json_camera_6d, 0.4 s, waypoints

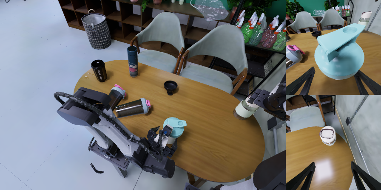R 518 48 593, 39 20 90, 72 54 -44, 87. L 111 183 643, 55 -40 73, 80 50 -33, 92. Camera 714, 0 -63 -78
{"right": {"position": [0.518, 0.048, 0.593], "rotation": [0.571, -0.818, -0.066, 0.720, 0.538, -0.437], "gripper": 0.087}, "left": {"position": [0.111, 0.183, 0.643], "rotation": [0.230, -0.770, -0.595, 0.800, 0.498, -0.334], "gripper": 0.092}}

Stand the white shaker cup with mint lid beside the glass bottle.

{"right": {"position": [0.517, 0.048, 0.593], "rotation": [0.571, -0.818, -0.066, 0.721, 0.538, -0.437], "gripper": 0.087}, "left": {"position": [0.133, 0.182, 0.650], "rotation": [0.215, -0.784, -0.582, 0.775, 0.500, -0.387], "gripper": 0.093}}
